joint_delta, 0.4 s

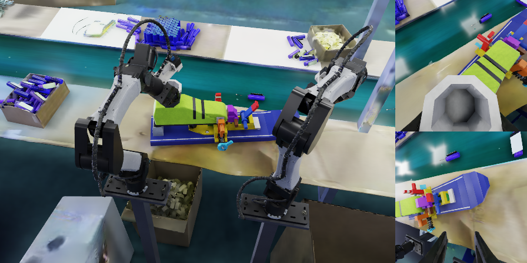R joints -29 82 72 -71 -35 -19, 281 -268 189, 40 43 -81, -2 -88 -48, 38. L joints -1 54 51 -48 18 26, 258 163 194, 59 -31 -74, -53 -85 -7, 66. Camera -579 -89 970, 66 12 -74, 19 -98 0

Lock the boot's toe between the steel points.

R500500500500500500501 L500501498504502504466
